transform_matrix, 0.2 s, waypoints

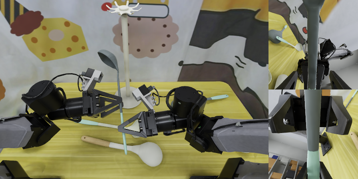R 127 4 187, -11 99 -8, 44 -2 -90, 20. L 191 18 222, 11 -99 4, -43 -1 90, 60. Camera -55 -26 552, 67 -1 -75, -1 -100 0
right matrix: 0.893 0.436 -0.111 0.127 0.135 -0.024 0.991 0.004 0.429 -0.900 -0.080 0.187; gripper: 0.020
left matrix: 0.895 -0.432 0.110 0.191 0.118 -0.007 -0.993 0.018 0.429 0.902 0.044 0.222; gripper: 0.060

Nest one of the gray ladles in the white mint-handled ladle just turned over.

right matrix: 0.887 0.448 -0.112 0.129 0.131 -0.013 0.991 0.006 0.442 -0.894 -0.070 0.192; gripper: 0.000
left matrix: 0.885 -0.451 0.118 0.193 0.128 -0.009 -0.992 0.018 0.448 0.893 0.050 0.221
